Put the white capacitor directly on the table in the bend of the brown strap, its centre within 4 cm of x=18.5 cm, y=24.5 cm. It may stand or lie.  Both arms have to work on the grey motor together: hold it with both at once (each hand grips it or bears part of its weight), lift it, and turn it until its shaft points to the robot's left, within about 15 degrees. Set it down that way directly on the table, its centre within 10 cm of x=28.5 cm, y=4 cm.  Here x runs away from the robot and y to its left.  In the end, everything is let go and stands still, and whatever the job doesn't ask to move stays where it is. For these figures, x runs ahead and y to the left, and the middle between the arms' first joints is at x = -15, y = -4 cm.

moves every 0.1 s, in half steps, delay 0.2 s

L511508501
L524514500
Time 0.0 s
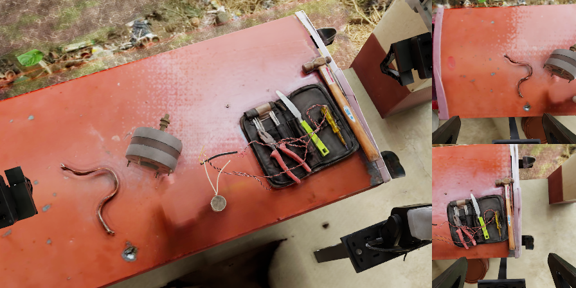C569 R585637344484590540594502533092 L420633283483588545594502533092

L554532503500502500500
L578540503502502501500
L603556501501500498494
L613566499501496498494
L615574499501492498494
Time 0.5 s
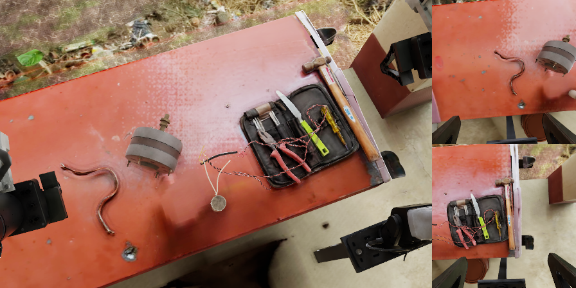C569 R585637344484590540594502533092 L431639284486588545596502526091

L613576499501488498500
L612576500501486498495
L611576502501484498500
L610574504503484499495
L611578507503484499500
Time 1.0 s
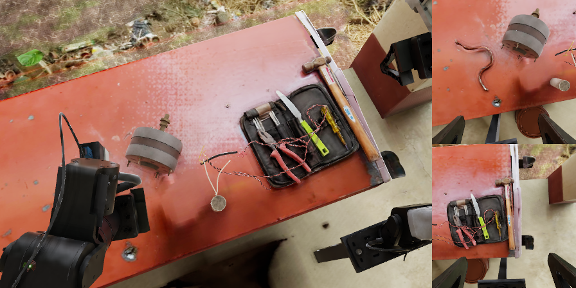C569 R585637344484590540594502533092 L463657284492589544599501516082

L611580507502484501495
L613580508502486501500
L609580508503486499500
L607578507503488499500
L584574509503490499500
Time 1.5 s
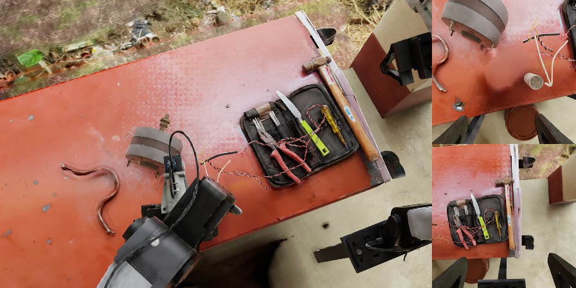C569 R585637344484590540594502533092 L490674285493590544599501514076

L563570516502492501500
L533558519504492502500
L511552518501494503500
L498538514501496503500
L493528510
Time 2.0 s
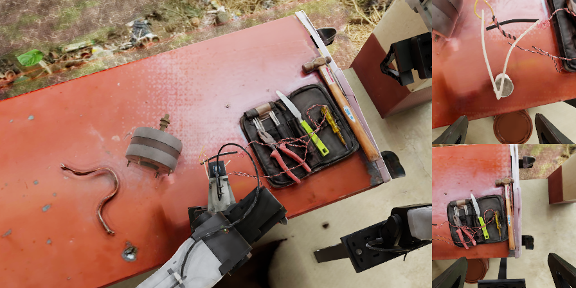C569 R585637344484590540594502533092 L504687288493590543599500516076

L495518506
L493512506
L493510506
L493508506
L493508506
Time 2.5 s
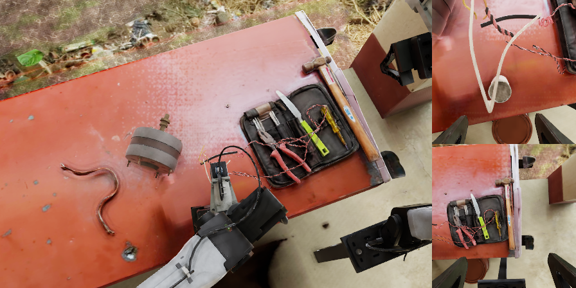C569 R585637344484590540594502533092 L505690288493590544599499517076

L493508506
L493508506
L493508506
L494508504
L495504502
L497502501
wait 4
L497510507
L497518512
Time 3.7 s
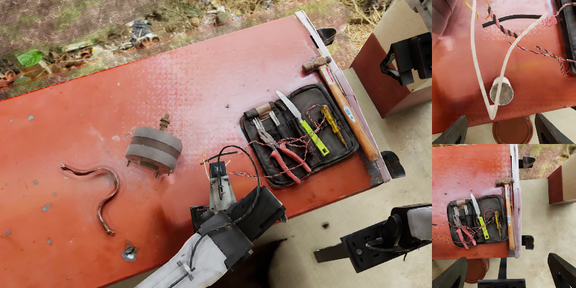C569 R585637344484590540594502533092 L504691289492590543599500517076

L494536519
L493548525
L492550523
L493546516
L498532510
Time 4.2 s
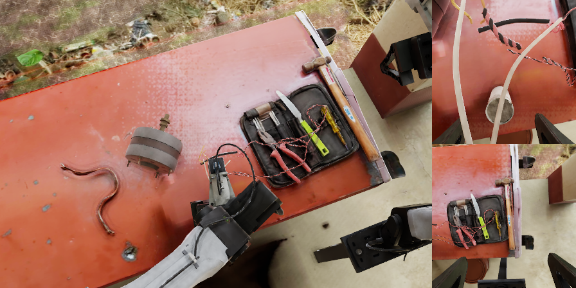C569 R585637344484590540594502533092 L504697293492589545598499519076

L499520506
L502510501498502499460
L503504499498502499460
L503504497498502499460
L503502497498502499463
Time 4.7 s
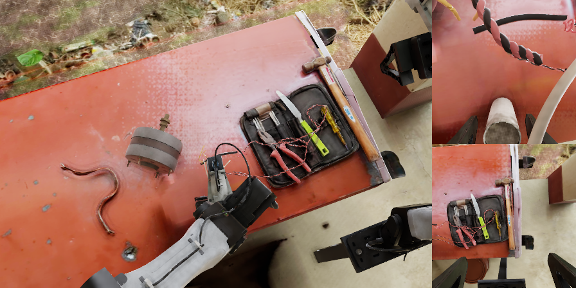C569 R585637344484590540594502533092 L503702296491589545598501518046

L503502497498502499468
L503502497498502499468
L503502497498502499468
L503502497
L503502497
L503502497
L503502497
L502502496
L502502496
L502502496
L502502496
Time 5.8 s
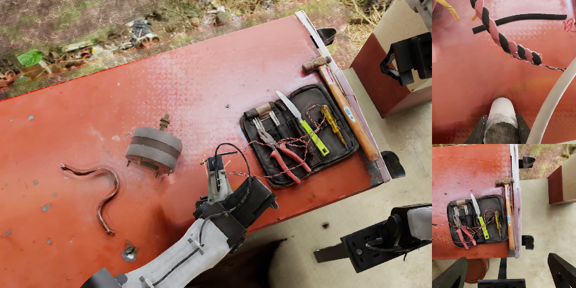C569 R585637344484590540594502533092 L503702296491589545598501518032

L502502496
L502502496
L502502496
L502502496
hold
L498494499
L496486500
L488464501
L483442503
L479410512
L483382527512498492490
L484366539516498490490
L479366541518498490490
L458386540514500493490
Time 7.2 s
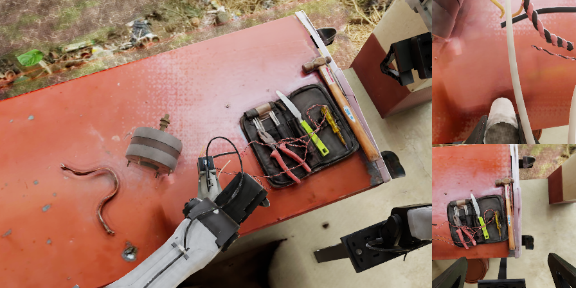C569 R585637344484590540594502533092 L496695292488592537598506517032

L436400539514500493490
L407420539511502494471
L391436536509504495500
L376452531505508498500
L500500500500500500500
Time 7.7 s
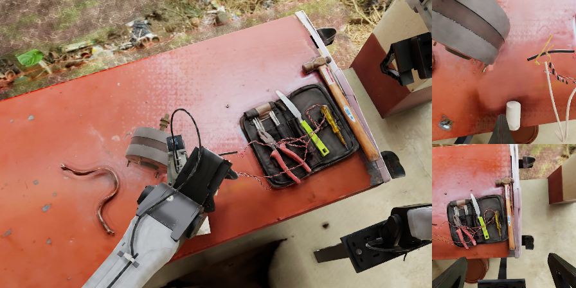C569 R585637344484590540594502533092 L483680298491591540598501521000

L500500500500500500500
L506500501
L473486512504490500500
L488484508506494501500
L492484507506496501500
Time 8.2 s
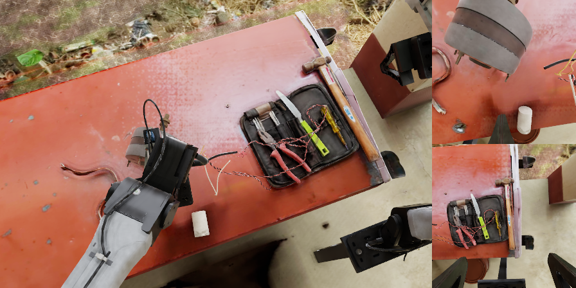C569 R585637344484590540594502533092 L475679299492592538598499521000

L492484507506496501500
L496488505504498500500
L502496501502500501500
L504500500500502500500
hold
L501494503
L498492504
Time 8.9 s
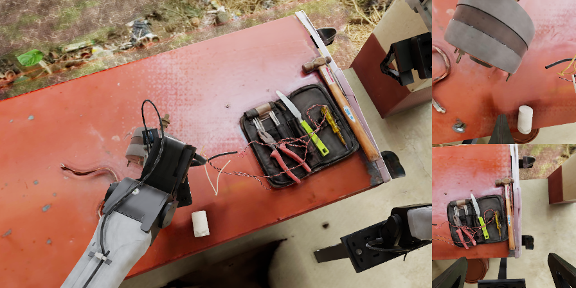C569 R585637344484590540594502533092 L475680299493593537598499521000

L498492505
L496492505
L496492505
L496492505
L498492505
L498492505
L496492505
L496492505
L496492505
L498492505
L498492505
L504496495504498502540
L514502484505498502540
L535514457505496504540
L551518437507492503524
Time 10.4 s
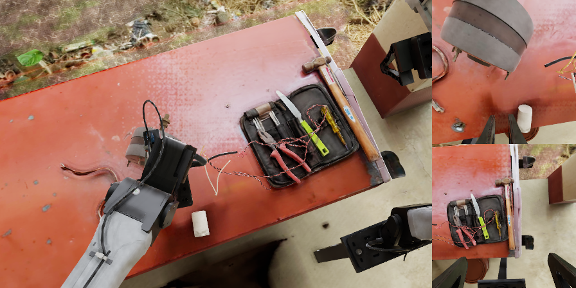C569 R585637344484590540594502533092 L476681298494593536598499520028

L563522423512488503520
L566526418514482502509
L553532436515480500506
L538534460516476499500
L516534490513478500500
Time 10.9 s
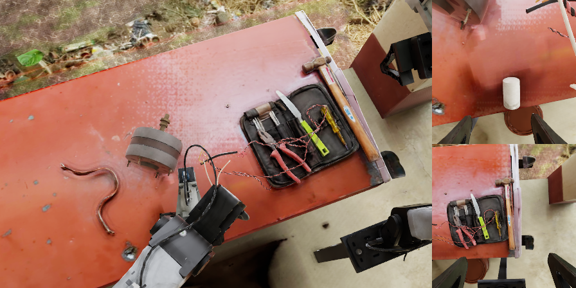C569 R585637344484590540594502533092 L490689281492593535599503515068

L501536507509482500500
L492526514508486501500
L490516513505492502500
L491506511505494502500
L493500510505494502500
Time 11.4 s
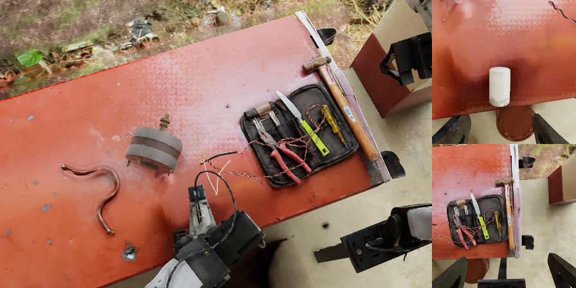C569 R585637344484590540594502533092 L495697277492592538598500521070

L491496509505494504500
L491496509505494502500
L493494510505494502500
L493494510505494502500
L493494510505494502500
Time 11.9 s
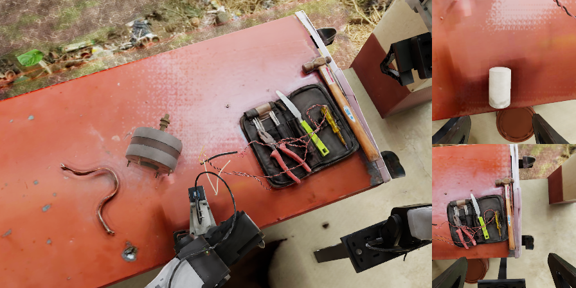C569 R585637344484590540594502533092 L495698277491592538598500521070

L493494510505494502500
L493494510505494502500
L493494510505496502500
L496494509
L498496505
L500496504
L500496504
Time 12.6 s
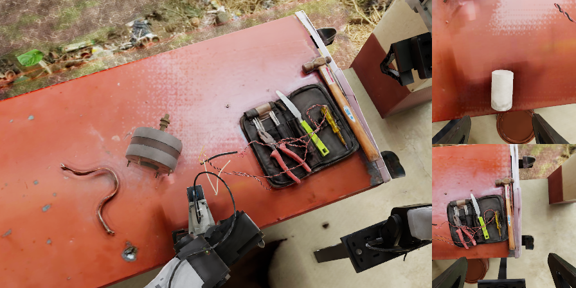C569 R585637344484590540594502533092 L494698278490591540597501523070

L501496503
L501496503
L501498503
L501498503
L501498503
L501498503
L501498503
L501498503
L499506506
L499516513501502498500
L494536519500506500500
L486556520497512503500
L485562513493514506500
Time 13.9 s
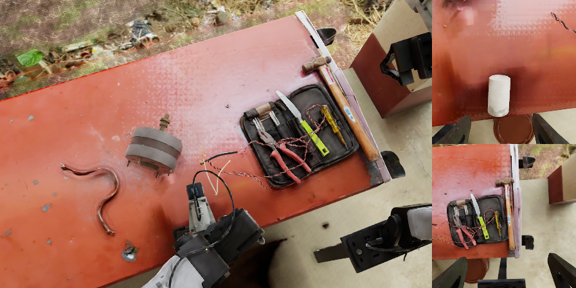C569 R585637344484590540594502533092 L495699281491590542597498524070

L488556508492514507500
L496540500491512505500
L497528497492510503500
L501516494493508501460
L500512491496508500460
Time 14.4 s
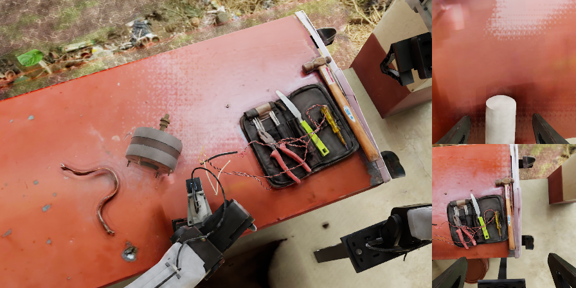C569 R585637344484590540594502533092 L493708286490590543598500522070

L501510492496506500460
L500508491496506500467
L501508489494506499468
L501508489494506499468
L501508489496504500490
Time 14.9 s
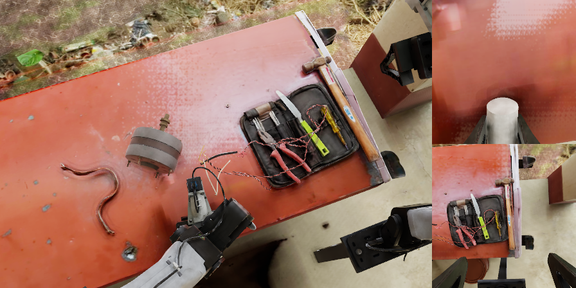C569 R585637344484590540594502533092 L493709286491590543598500521033

L500508491494504499490
L500508491494504499490
L501508489494504499490
L501508489496504500490
L501508489496504500490
L500508491494504499490
L500508491494506499490
L501508489496504500490
L501508489496504500490
L501508489494504499490
L500508491496504500490
L501508489496506500490
L501508489494504499490
L503484503500502496490
L503458517505502489490
L495436520504502491490
L495416522506504492490
L493402525507506490490
L487396529509508491490
L465408533508508493490
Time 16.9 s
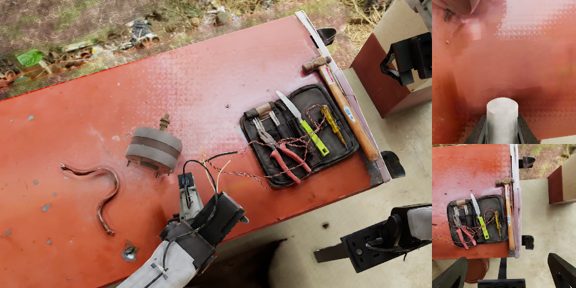C569 R585637344484590540594502533092 L488702287489590542597501523033

L449422536507510494490
L420448536503512497490
L404464538501514498490
L396478536498520499490
L395490533497524501490
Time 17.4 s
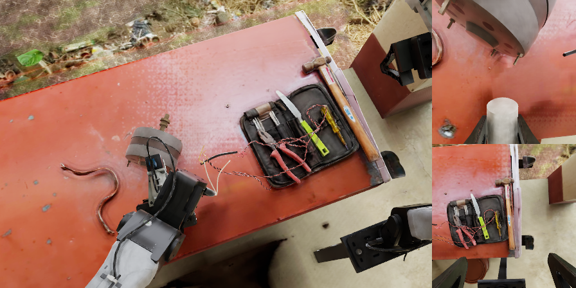C569 R585637344484590540594502533092 L473690293488590543596499528033

L397494534498530499490
L398496535498534499490
L406498538499536497490
L410490547503538497490
L432492553509536495490
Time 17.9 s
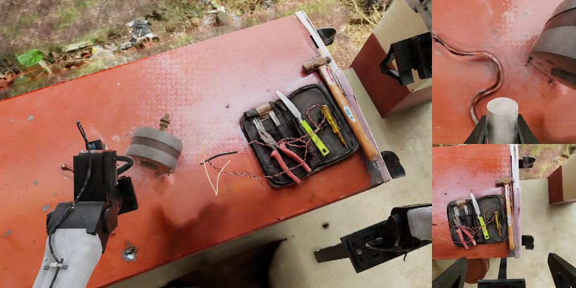C569 R585637344484590540594502533092 L445691298487591539596502528033

L449502549512534497490
L479522537511530496490
L497536527508524497490
L512544517506518496490
L518556499501514494490
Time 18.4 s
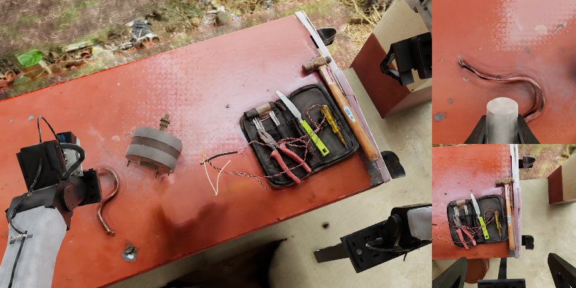C569 R585637344484590540594502533092 L429695305491591541598502518032

L518548495499510493490
L517534497499508493490
L515520500501508494490
L515514500502508495490
L516512499501508494490
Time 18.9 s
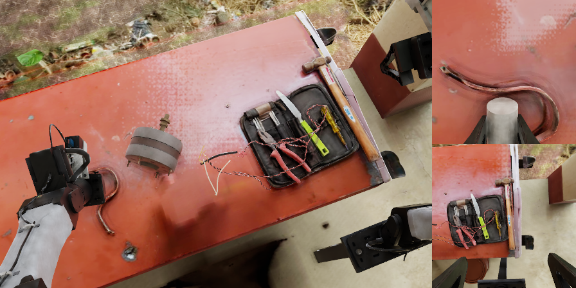C569 R585637344484590540594502533092 L429704306492590542599502514032

L516512494499508493490
L516512494499508493490
L516512494499508493490
L516512494499508493519
L516512494499508493519
L516512494499508493516
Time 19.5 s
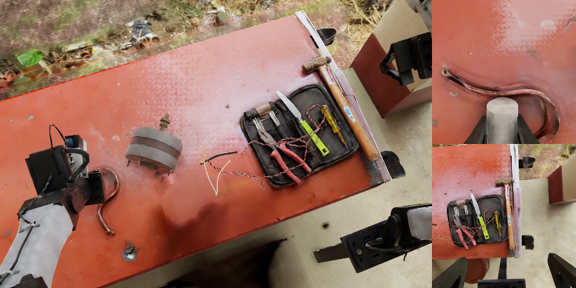C569 R585637344484590540594502533092 L429704307492590544599502514033

L513504500500506496500
L508498501
L504498502
L504498502
L504498502
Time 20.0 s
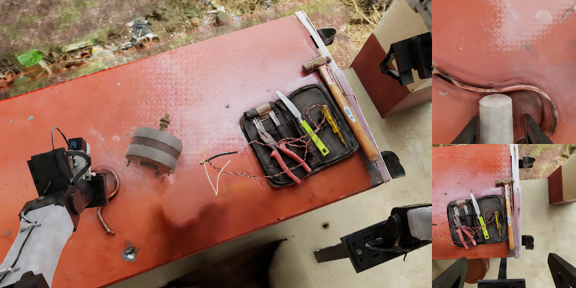C569 R585637344484590540594502533092 L430705306495590543599500512050

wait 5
R490504507498500504500 L494470513508500501500
R482506511499500506500 L487440523514500504500
R454516528495502515486 L490418522514502504500
R432524539494504524486 L488398525514500504500
R407538550488506532480 L488380527515500505500
R393544552484508539486 L489374524513500506500
R384550548478510543485 L497382527511512509510
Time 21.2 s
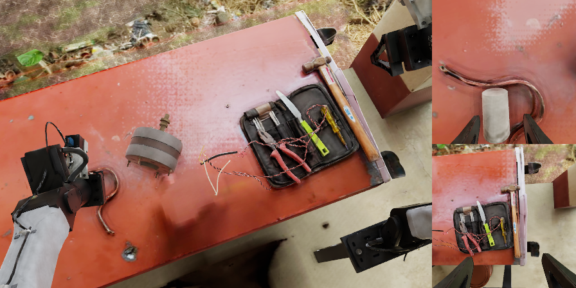C569 R578638350478589541594508534076 L431698305496590543599499510050

R381554540476510544491 L503390532507522514510
R376556527472508542494 L519414540499540522522
R374556517468508541500 L529430546493554525518
R372558510467506540500 L539452551489568530521
R373558504465506539500 L538468546482574534513
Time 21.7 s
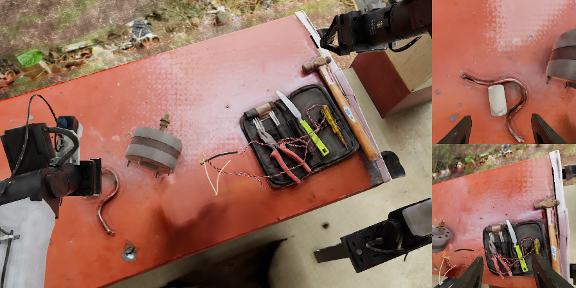C569 R555647362458584535590532530056 L433681308498591541600503498072

R374562493461506537500 L542468543482578534509
R374564482457504536500 L542466543484580535500
R376566472455502532500 L540462542487582534500
R380568465453502531500 L542462539490584533500
R381568457450500528500 L544460538490584531500
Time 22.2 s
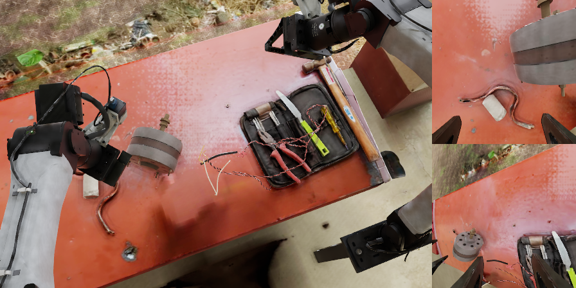C569 R529658365440576523580556522056 L444677314501597526586512450091

R385570448449500525500 L546458534490584531500
R389570439448498522500 L547460532489586528500
R394572430445496519500 L548462529489586528500
R401572424444496516500 L548464524490586526500
R403574423445494515500 L551466519489586524500
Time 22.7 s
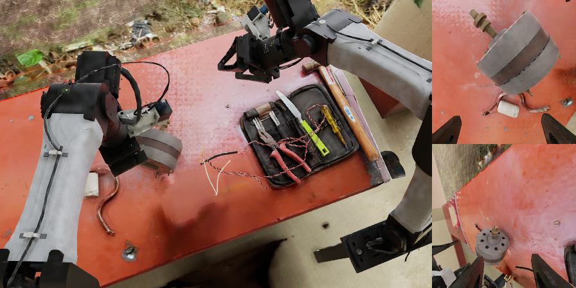C569 R502671357426567502567574506056 L457671319497599513539513409091

R413570430451496511500 L548468515490582522500
R420568439457496507500 L546472514490580522500
R437558454468498503500 L534484513492564518500
R449550468478500501500 L525494513495552515500
R464530483486500502500 L508506512499532511500
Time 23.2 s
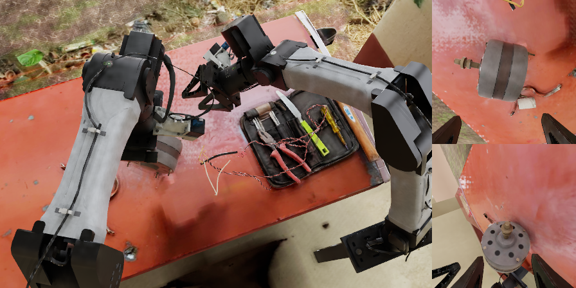C569 R485683347421559486561579491056 L467668320492599506492505400091

R473516492490500502500 L499512511500520509500
R481506498 L493518506499510506500
R483498499 L493526501498506505500
R484494497 L492520499498504505500
R486494498 L493512497
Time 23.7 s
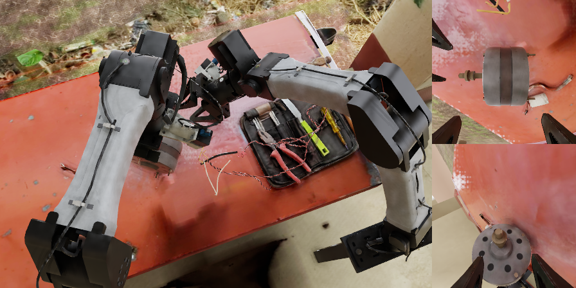C569 R481689344421559482561577484056 L470670322489599506474503403091

R486494498 L494504499
R486494498 L494500499
R486494498 L494498499
R488496497 L494498499
R488496497 L494498499
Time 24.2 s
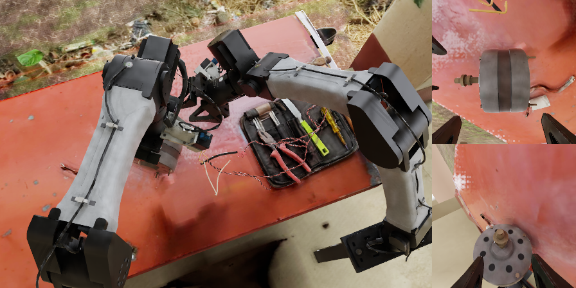C569 R481689344421559482561578484056 L469673321489599505473502404091

R490498498 L494496499
R490498498 L494496499
R490498498 L496496500
R492498499 L496496500
R492498499 L496496500
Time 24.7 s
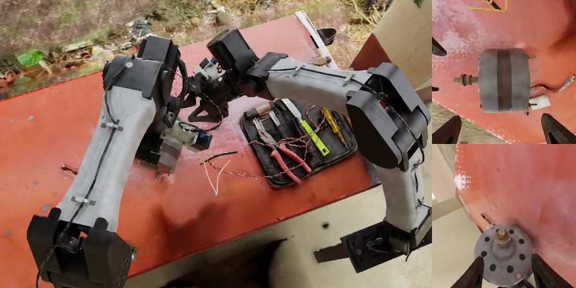C569 R480689344421558482561578484056 L469673321488599505473502404091

R492498499 L496496500
R492498499 L496496498
R492498499 L498496499
R495498498
R496498498
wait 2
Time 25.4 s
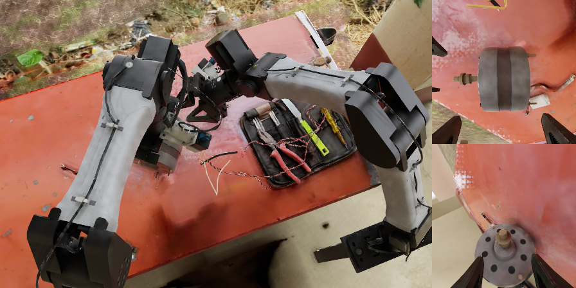C569 R479688344421558481560578484056 L469673321487599505473502404091

hold
R494502499 L499500497
R487504499 L499504497
R476510494 L501514494500498500500
R468514492500498500500 L501520494500496500500
R466520493 L501524494
R467524496 L499524497
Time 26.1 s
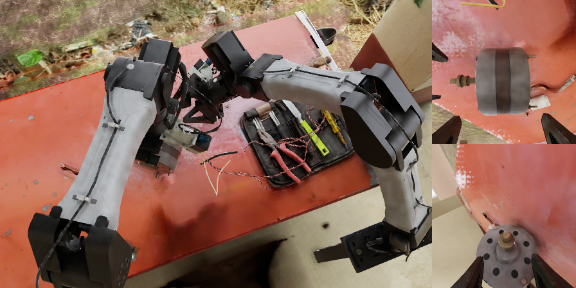C569 R476689343420557480560579485056 L468675321487599504473501404091

R472526498 L498526499
R475526502 L496524498
R482520505 L496524500
R488516508 L494522499
R494510508502504496460 L496514500
